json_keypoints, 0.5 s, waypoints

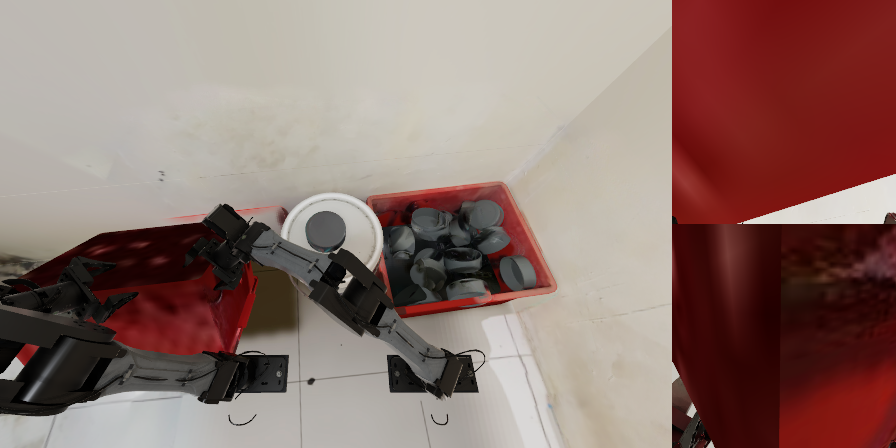R 223 346 86, -35 77 -53, -45 -64 -63, 92. L 199 516 127, 51 -32 -80, 69 71 16, 92. Camera 52 5 728, 44 0 -90, 0 -100 0
{"right": {"points": [265.0, 253.7, 150.1, 248.0, 381.9, 121.5, 197.6, 310.4, 51.2]}, "left": {"points": [137.4, 554.2, 222.7, 237.5, 556.0, 136.0, 160.3, 476.6, 117.8]}}

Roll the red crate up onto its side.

{"right": {"points": [279.7, 261.8, 157.7, 260.5, 390.6, 133.2, 206.4, 320.5, 64.3]}, "left": {"points": [181.1, 548.5, 236.4, 286.4, 547.7, 155.9, 209.4, 468.9, 134.4]}}
